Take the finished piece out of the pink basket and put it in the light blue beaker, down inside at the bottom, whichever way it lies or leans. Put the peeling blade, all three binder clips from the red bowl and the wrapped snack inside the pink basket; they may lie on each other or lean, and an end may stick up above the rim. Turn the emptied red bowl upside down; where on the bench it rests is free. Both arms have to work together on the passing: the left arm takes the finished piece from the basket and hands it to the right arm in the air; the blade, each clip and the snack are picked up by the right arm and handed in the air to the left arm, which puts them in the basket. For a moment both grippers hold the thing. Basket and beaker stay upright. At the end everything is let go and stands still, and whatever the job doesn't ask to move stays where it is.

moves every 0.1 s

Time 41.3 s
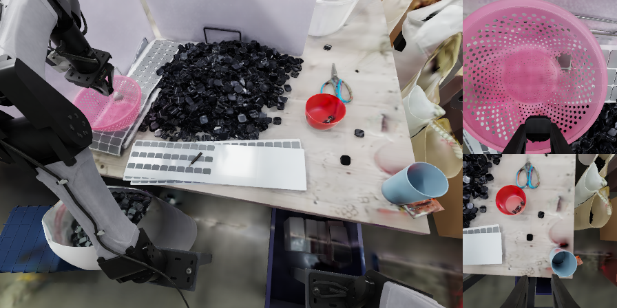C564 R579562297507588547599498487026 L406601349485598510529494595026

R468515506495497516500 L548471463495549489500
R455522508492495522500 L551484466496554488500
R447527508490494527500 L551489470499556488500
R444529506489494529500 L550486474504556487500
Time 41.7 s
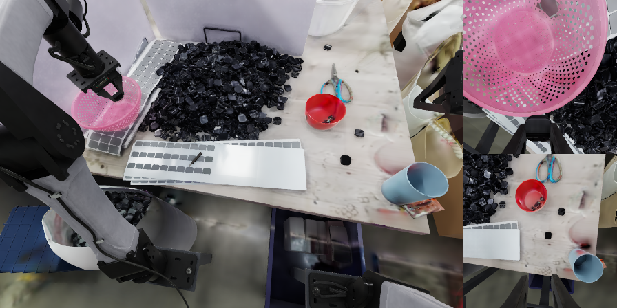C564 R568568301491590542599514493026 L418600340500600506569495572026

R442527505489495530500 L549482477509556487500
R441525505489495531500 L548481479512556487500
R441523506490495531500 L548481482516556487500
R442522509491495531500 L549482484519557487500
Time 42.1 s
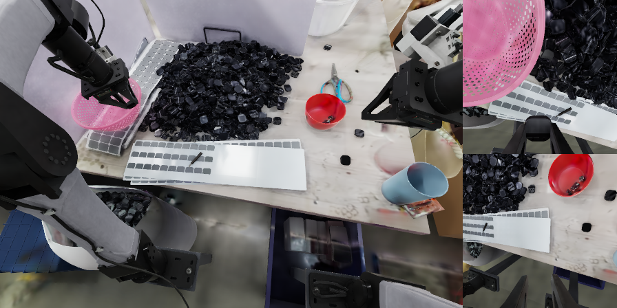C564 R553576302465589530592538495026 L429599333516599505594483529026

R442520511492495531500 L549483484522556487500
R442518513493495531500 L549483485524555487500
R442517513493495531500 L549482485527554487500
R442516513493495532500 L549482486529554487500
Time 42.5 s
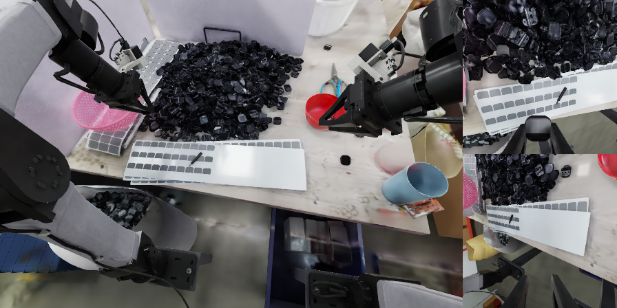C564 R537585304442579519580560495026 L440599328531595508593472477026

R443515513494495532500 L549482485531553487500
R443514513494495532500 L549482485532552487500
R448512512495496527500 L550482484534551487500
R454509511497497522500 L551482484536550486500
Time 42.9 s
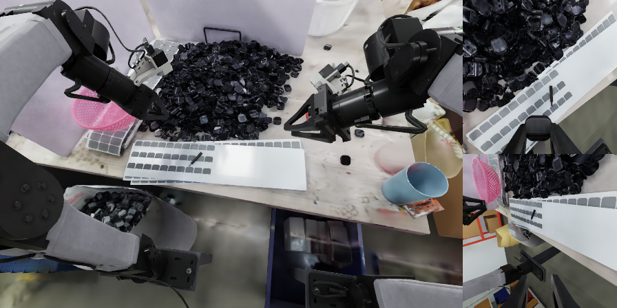C564 R522592307424565511564576493026 L452599323544589511568475431026

R463506509499499516500 L561483480535550486500
R469505507500500511500 L571484478533549486500
R475505506499500508500 L582486475526544486500
R478505505499500507500 L586488474519539487500
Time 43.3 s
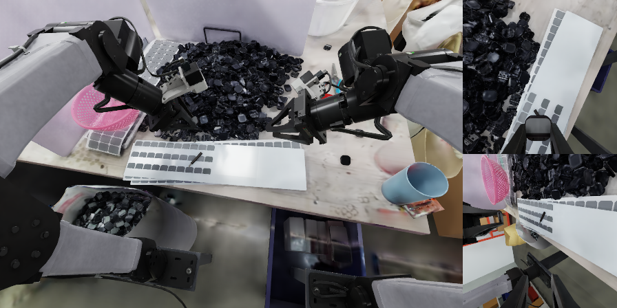C564 R514595308420559511559581494026 L472600317555583505526489404026

R481505504499500506500 L580490475513531487500
R482507502498499505500 L573490476509526487500
R484506501498499505500 L560493479506520488490
R487506501498499504500 L552495482503516489504
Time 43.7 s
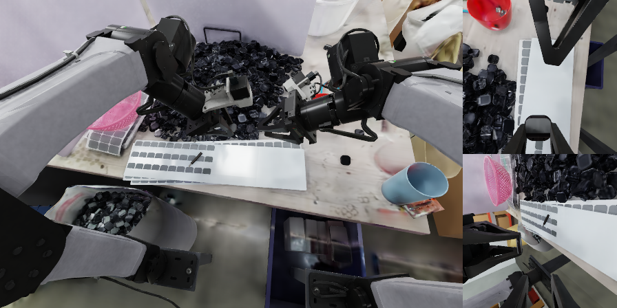C564 R510596310419558512557582494026 L493600311560580496498497400026

R490506500497499504500 L541497486501512490500
R493504499497499503500 L533497489500509491500
R494504498497499503500 L524494492500506491490
R494503497498499503500 L519491493500504491504
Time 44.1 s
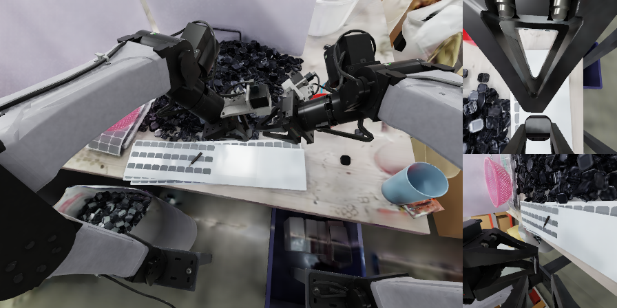C564 R510597310419557512557582493026 L501601309561579492489498401026

R494503497498498503500 L515490494499503492500
R494503496498498503500 L512491494499502492500
R495502497498498503500 L511491494499502493500
R496501497498499502500 L510490495499502493500
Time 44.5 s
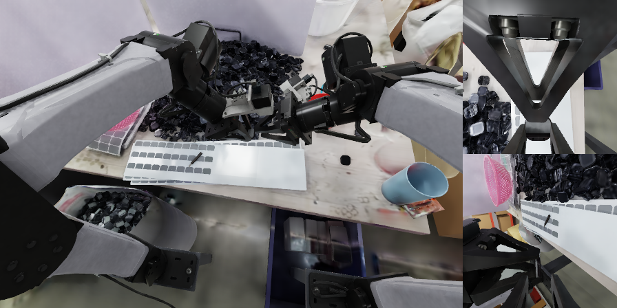C564 R509597310418557511556582493026 L502602310561579491488498401026

R498500498 L510490494499502493500
L510490494499502493500
L508491495499501494500
L506493496499501495500
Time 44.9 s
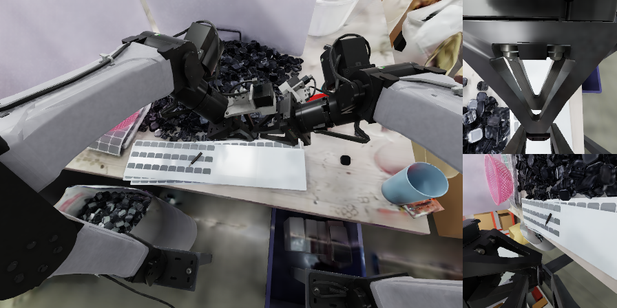C564 R508597309418556510555583493026 L504600309564576490487498401026

L503494497500500497500
L501496498500500498490
L499498498
L499498498501500500504
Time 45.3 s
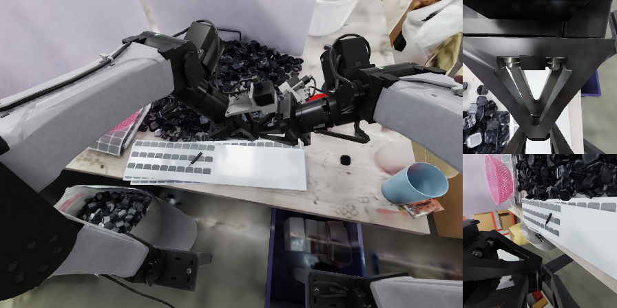C564 R508597309418556510555583492026 L505600309566574489487497401026

L498499499
L498499499
L498499499
L498499499
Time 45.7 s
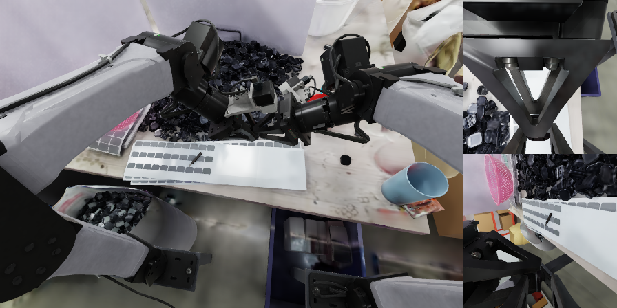C564 R508597309418556510555583492026 L505599308566574489487498401026

hold
hold
hold
hold
R500501500500500500474 L499501500500500501490
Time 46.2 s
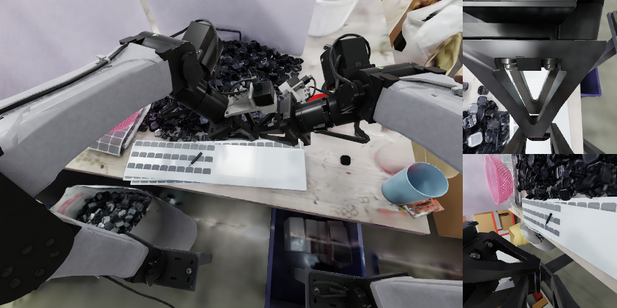C564 R508597309417556510555583492018 L505599308566574490487498401026

R500500500500500500474 L499501500500500501504
R500500500500500500491
hold
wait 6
L500500501501500500490
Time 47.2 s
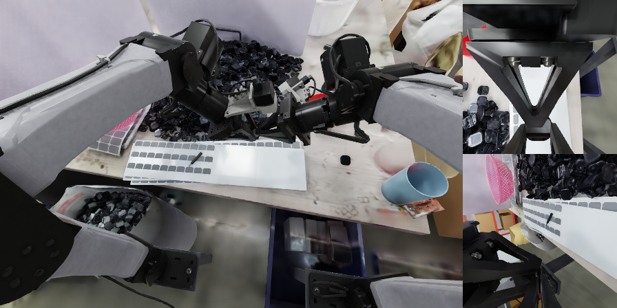C564 R508597309417555510555583493004 L505599308566574490487498401026

L500500501500500500519
L499500501500500500520
L499500501500500500514
hold
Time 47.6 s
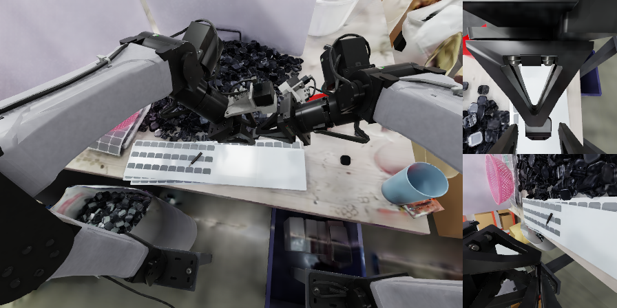C564 R508597309417555510555583493004 L504599308566574490487498401044

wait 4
R506497499
R512493499
R523488495500500499497
R533481494501499497497
R544480492502498493497 L495498501
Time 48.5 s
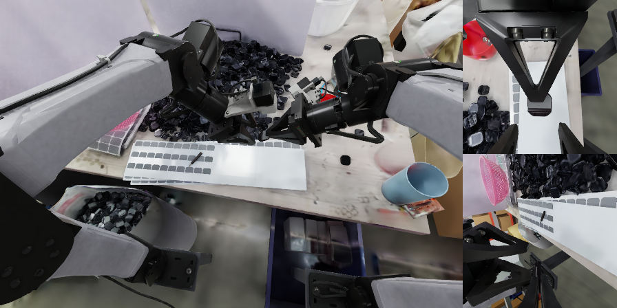C564 R515597309419558510557581489004 L504599308566574490486499401044

R549482487502497488497 L489496502
R553492480500496484497 L482493502494490498500
R555500475497496480497 L478490502488480496500
R556502473496495479497 L483489498480470492500
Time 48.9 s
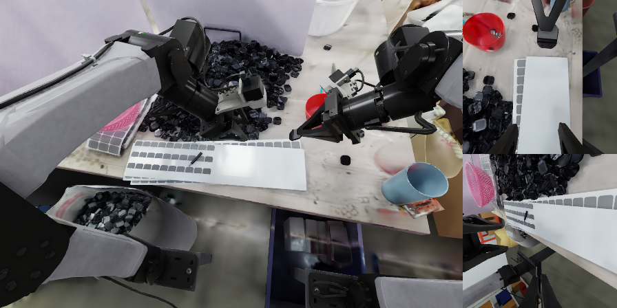C564 R532595306429569511568572489004 L499598310567574494497495400044

R557502474496495478497 L491491493474464488500
R558501474496495477497 L498493494470462485500
R559502474496495477497 L502493500469460482500
R559502474496495477497 L502491504468460480500
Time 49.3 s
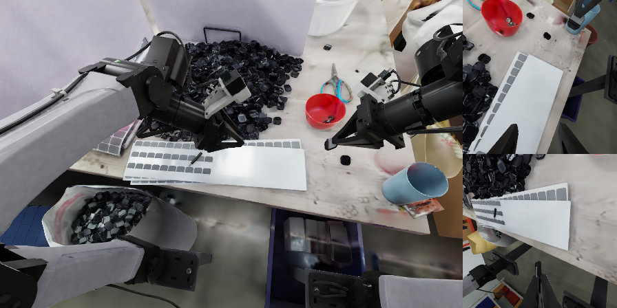C564 R550597301445583508582555487004 L496598305575567501531467411044

R559502474496495477497 L502489505467461478500
R559500474496495477497 L502486506467463476500
R560499475496495476497 L503486507466464475500
R561498475496496476497 L502485507465467474500
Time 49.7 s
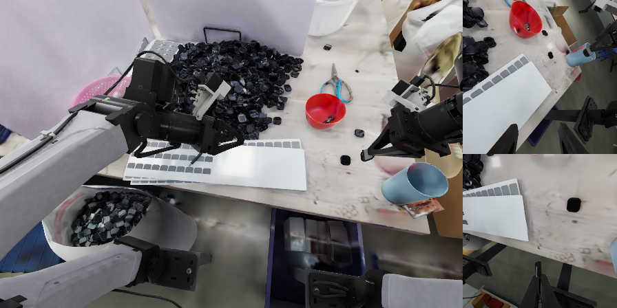C564 R568600296464593505592536486004 L496598304583555512551435443044

R561497475496496476497 L502484507465469472500
R557496477496496477497 L501484507467472472500
R554495479496495478497 L501484506469476473500
R547493483498495480497 L501482507474481476500
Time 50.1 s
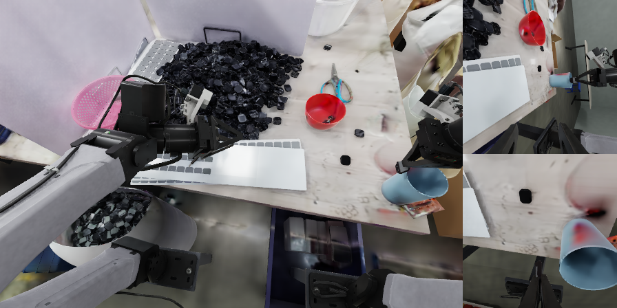C564 R584603290482598499597517485004 L496597303589541521545412485044

R542492487499496482497 L501482507479484478500
R535492492501496485497 L501483506485488482500
R529491494501497487497 L500486504489491485500
R521491496502497489497 L500486505493494488500
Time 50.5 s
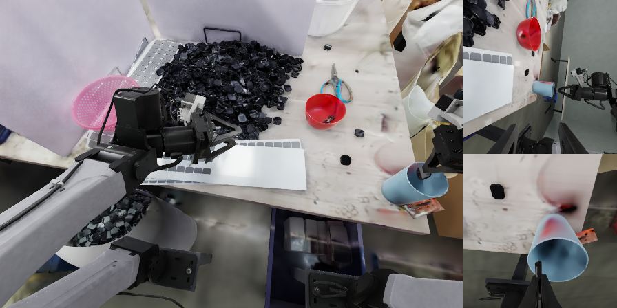C564 R592603287493600497599507487004 L496595304591533526532406507044

R517491497502498491497 L499489504497496491500
R512491498502498493497 L499490503499498493500
R509490498502499495497 L499492502501499495500
R508490498502499495497 L499494501502499496500
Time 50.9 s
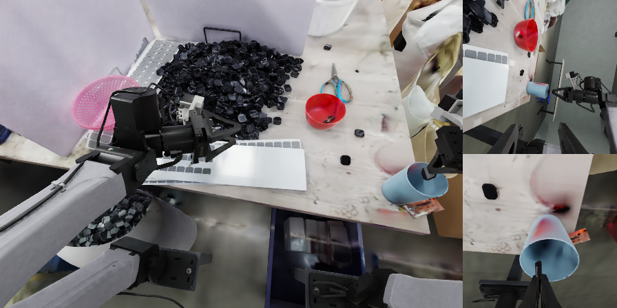C564 R594603287496600497599504488004 L496594305592530527528405512044

R507490498502499496497 L499495501503500497500
R507490498502499496497 L499495501504500497500
R506490499503500496497 L500495501504500497500
R504491500502500497497 L500495501503500498500
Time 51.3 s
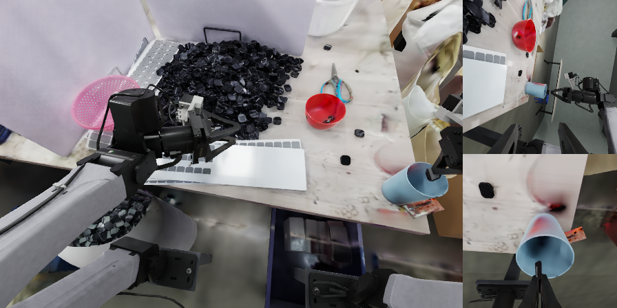C564 R595602286498600497599502489004 L496593305592528527526404511044

R503494502 L500496501
R502497502 L500497501
hold
hold
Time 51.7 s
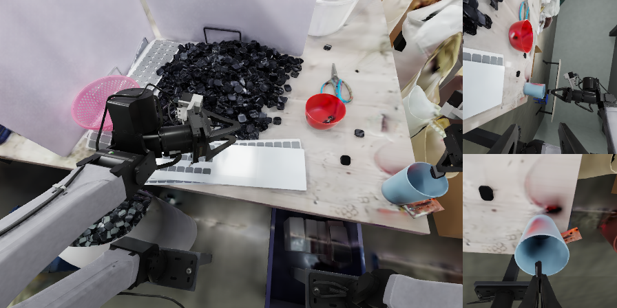C564 R596600287500600499599500489004 L496592305592526528525404509044

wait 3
R499502499
R499502499
R499502499
R499502499
R499502499
R499502499
R499502499
R499502499
R499502499
R499502499
hold
R506509508504499498497
R513516517508499495497
R513528516508499494497
R512536513507499495497
R508536508505499496497
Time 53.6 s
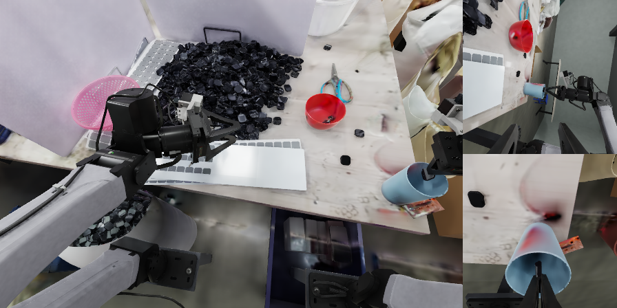C564 R597609288501600501599499489004 L496592305592526528525404510044

R506532505504500497497
R504528504503500498497
R503526503502500499497
R502522501501499499497
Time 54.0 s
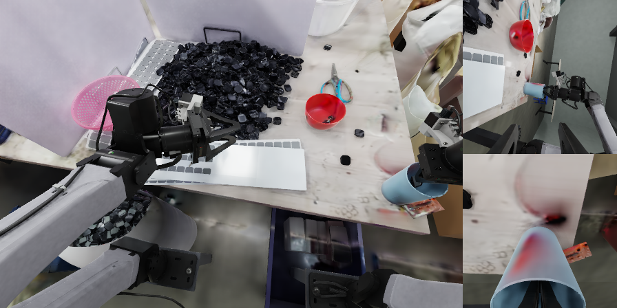C564 R597617287501600500599499488004 L496593305592527528525404510044

R500520500500499500497
R499515498500499500497
R498513497499499501497
R499510498
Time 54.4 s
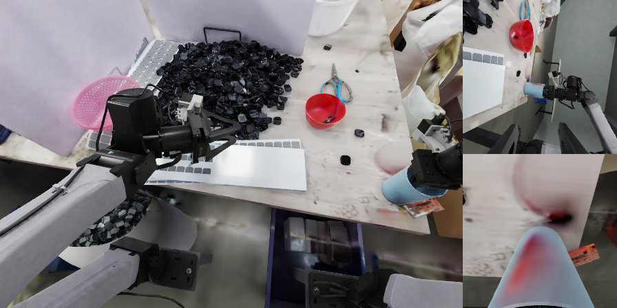C564 R596621286499600498599500488004 L496593305592527528525404510044

R500507500
R500506501
R500505501
R500505501
R500505501
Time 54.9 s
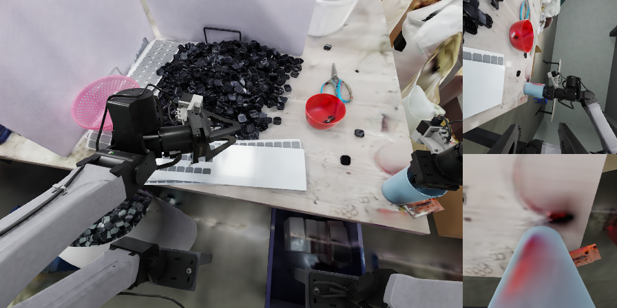C564 R596621285499600498599501488004 L496593305592527528525404510044

R500505501
R501503502
R501501502
hold
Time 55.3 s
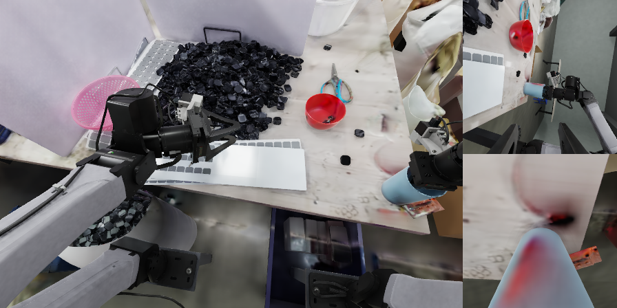C564 R596622286500600499599500489004 L496592305592527528525404510044

hold
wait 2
R499500500500500500514
R500500500500500500507
hold
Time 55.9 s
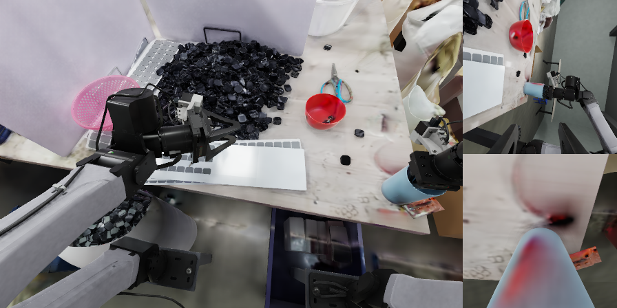C564 R596622286500600499599500489012 L496592305592527528525404510044

hold
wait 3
R496500495498500501500
R493500491496500503500
R488489483493500505500
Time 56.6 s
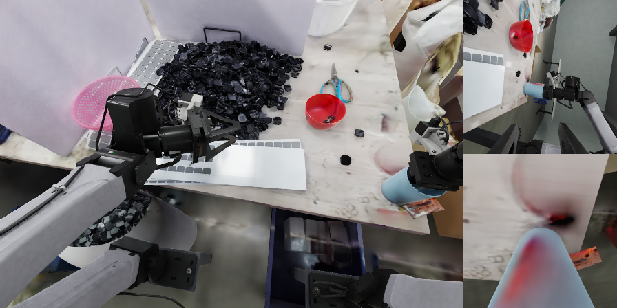C564 R596622285499600498599500489011 L496592305592527528525404510044

R483477476489500508500
R486459480491500506500
R493442489495500503500
R493445519502493497500
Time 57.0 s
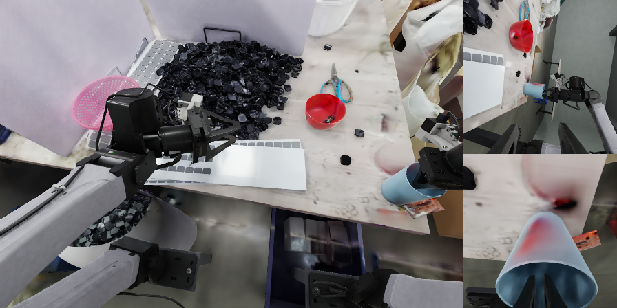C564 R595613284496600493599503489011 L496592305592527528525404510044

R489455542507485493500
R476476559506475493500
R468494567504470494500
R465506564499468495500
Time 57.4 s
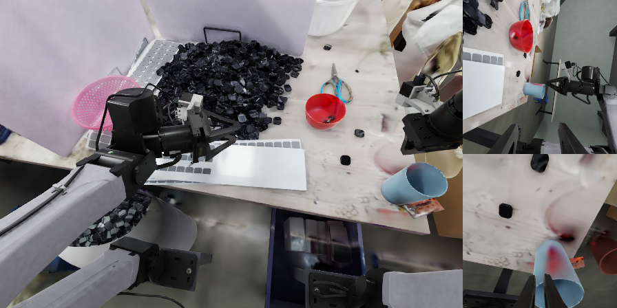C564 R586607302502600499599498515011 L496592305592527528525404510044

R465506563499467495500
R466502564499467494500
R465501562499467494500
R466501555497470495500
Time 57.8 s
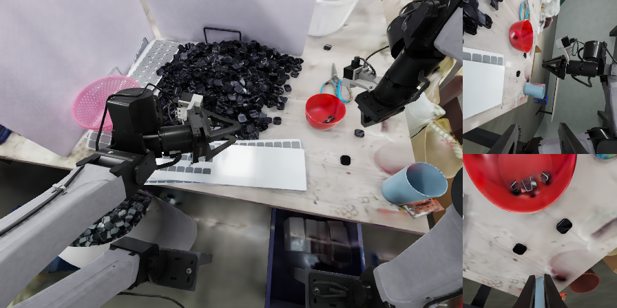C564 R573611324506600501587495548011 L496592305592527528525404510044

R468502546495473496500
R474501536495479496500
R478500529496483497500
R483498520497488497500
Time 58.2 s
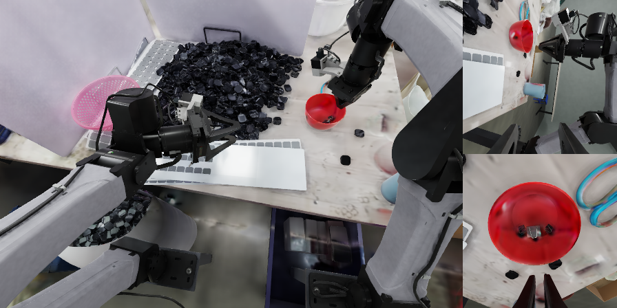C564 R564613338508600502576493565011 L496592305592527528525404510044

R487497517498492497500
R491497511499495498500
R493497510501497498500
R495497503
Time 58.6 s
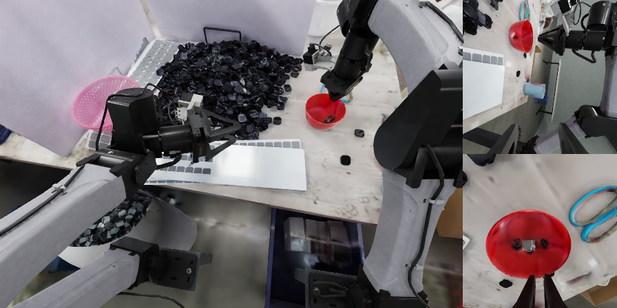C564 R561614345508600505572491569011 L496592305592527528525404510044

R496496500
R496497500
R496497499
R496497499
R496497499
R496497499
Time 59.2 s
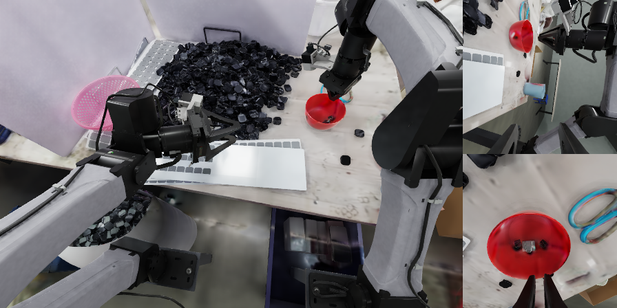C564 R560613345509599505571490569011 L496592305592527528525404510044

R498498499
R500500498
R501501498
R501501498
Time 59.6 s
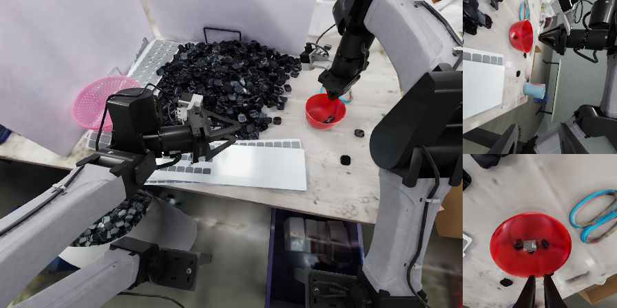C564 R560613345510599504571490570011 L496592305592527528525404510044

hold
hold
hold
R500511497495501498521
R499523494489501496521
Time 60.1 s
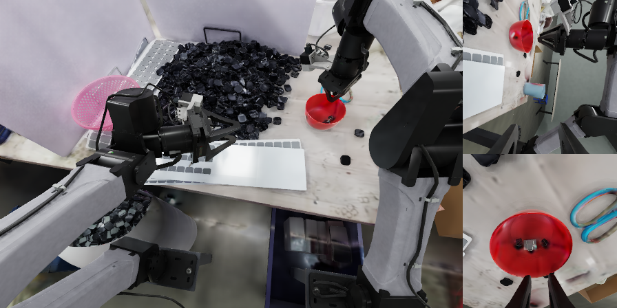C564 R560614345511599503571491570026 L496592305592527528525404510044

R501534490485501496512
R503540484483501497500
R505533481484502498500
R507524483487502498500
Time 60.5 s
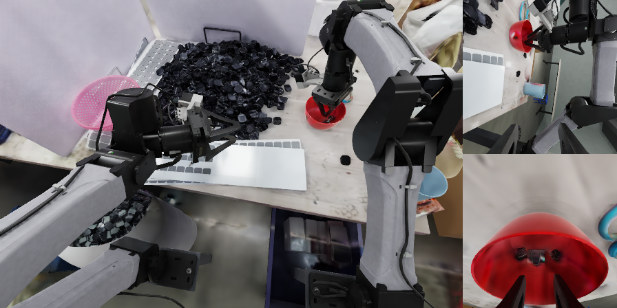C564 R560627342514598487570500572031 L496592305592527528525404510044

R507515487491502499500
R505509491494502499500
R504503493496502500500
R503501494497502500500
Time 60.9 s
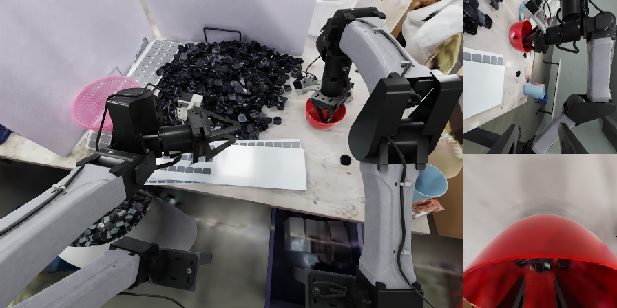C564 R561630340514597482570503572031 L496592305592527528525404510044

R503500495497502500500
R503500495497502500500
R503500494497502500500
R503500491496502500500
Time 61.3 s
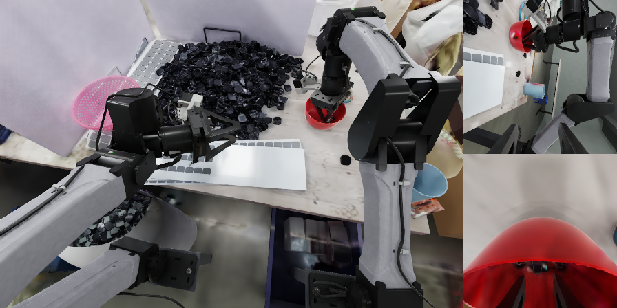C564 R561630341514598483570502572031 L496592305592527528525404510044

R503500491496502500500
R503500491496502500500
R502500491496501500500
R501500491496501500500
R499500491496501500500
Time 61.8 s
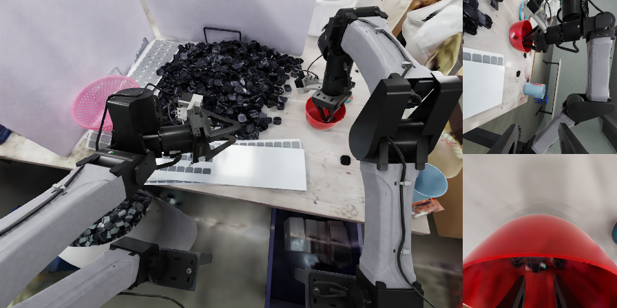C564 R562630341514598483570502571031 L496592305592527528525404510044

R499500491496501500500
R499500491496500500500
R499500491496500500500
R499500491496500500500
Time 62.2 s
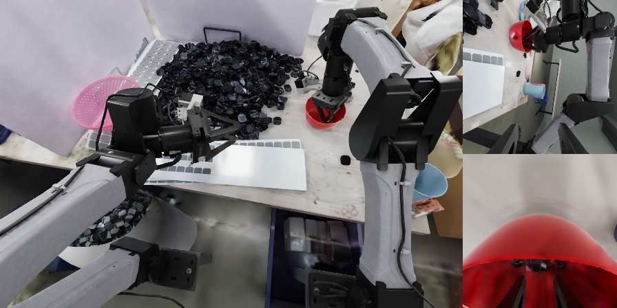C564 R562630341514597482571502571031 L496592305592527528525404510044

R499499493497500500500
R499498493497500500500
R499498494
R499498494
R499498494
R499498494
R499498494
R500498494
R500498494
R500498494
R500499493
R501500493
R503502492
R504504491497501500500
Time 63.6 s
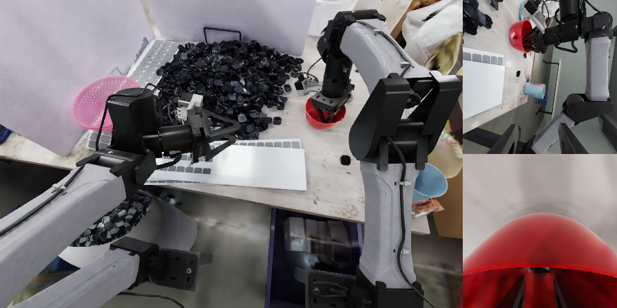C564 R562632339514597480571504570031 L496592305592527528525404510044

R504504493
R504501498
R504500502503501500500
R504500505504501500500
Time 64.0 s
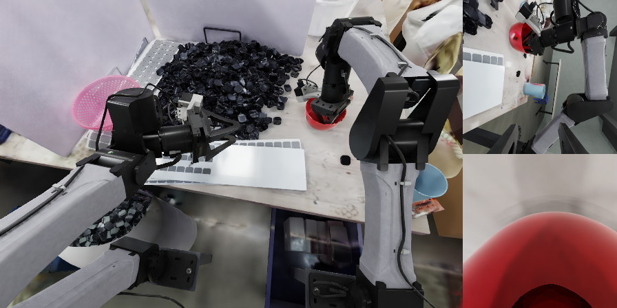C564 R562634337515596475571507570031 L496592305592527528525404510044

R503502506505501500500
R503504508505501500500
R503506509506501500500
R502508511507501501500
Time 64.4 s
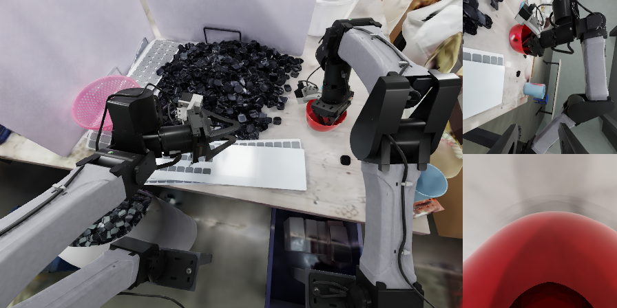C564 R562634335515595474571508570031 L496592305592527528525404510044

R502509512507501501500
R502510515508501501500
R502510517509501501500
R502510517509502501500
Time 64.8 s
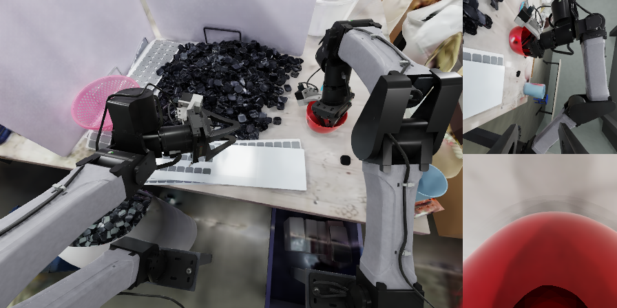C564 R562634334516595472571509570031 L496592305592527528525404510044

R502510518509501501500
R501510519509501501500
R501510519509501501500
R502510519509501501500
R501510519509501501500
R501510519509501501500
R501508518509501501500
R501506517509501501500
R501503514509501501500
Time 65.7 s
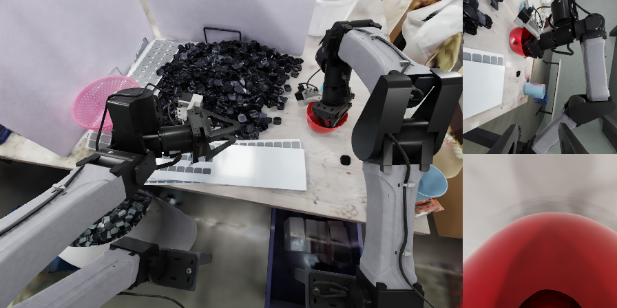C564 R562634333516595471571509570031 L496592305592527528525404510044

R501501512509501500500
R500498512509500500500
R500495515511500500500
R499489519514500500500
